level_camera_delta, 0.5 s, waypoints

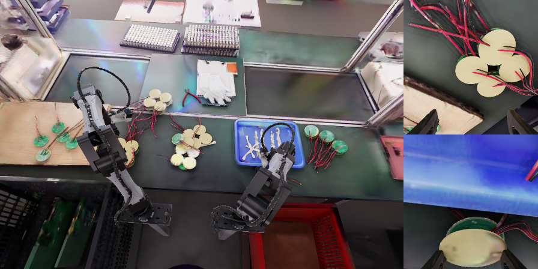R 303 938 319, 3 100 5, 99 -4 11, 59. L -376 834 483, 0 100 -1, 55 -1 -84, 75. Camera 964, 2 87 50, 100 -2 0

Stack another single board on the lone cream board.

R500498500500501499517 L500500500500500500501
